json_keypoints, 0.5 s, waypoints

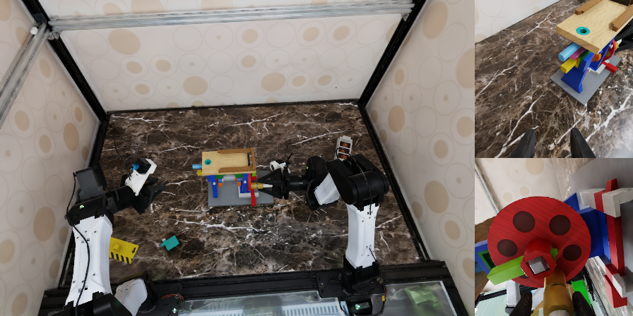R 318 -67 80, 3 100 -5, -31 -4 -95, 34. L 278 253 200, 58 -63 -52, -74 -67 0, 33. Camera -113 46 927, 54 -4 -84, -7 -100 0
{"right": {"points": [313.8, -187.0, 86.0, 326.2, -66.2, 106.0, 309.6, -68.1, 54.4]}, "left": {"points": [209.2, 328.5, 262.5, 258.7, 234.8, 200.3, 297.8, 270.5, 200.2]}}

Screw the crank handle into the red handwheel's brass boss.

{"right": {"points": [313.9, -190.8, 83.7, 304.5, -69.5, 102.6, 329.5, -72.5, 53.3]}, "left": {"points": [209.2, 328.5, 262.4, 258.6, 234.6, 200.3, 298.1, 270.7, 200.3]}}
